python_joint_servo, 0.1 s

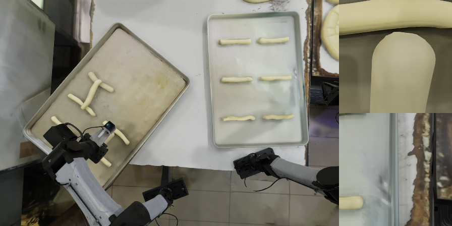R joints -68 93 66 -27 -36 -38, 242 -568 152, 72 -22 -65, -31 -95 -1, 40. L joints 26 112 99 -79 0 85, 327 391 123, -3 -1 -100, -86 -52 3, 24. Camera 327 93 802, 4 -2 -100, -34 -94 0
right.servo_j([-1.194, 1.624, 1.147, -0.466, -0.629, -0.671])
right.gripper.move(0.040)
left.servo_j([0.452, 1.960, 1.730, -1.370, -0.001, 1.479])
left.gripper.move(0.024)

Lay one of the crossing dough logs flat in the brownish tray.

right.gripper.move(0.039)
left.servo_j([0.444, 1.955, 1.729, -1.366, -0.001, 1.473])
left.gripper.move(0.017)
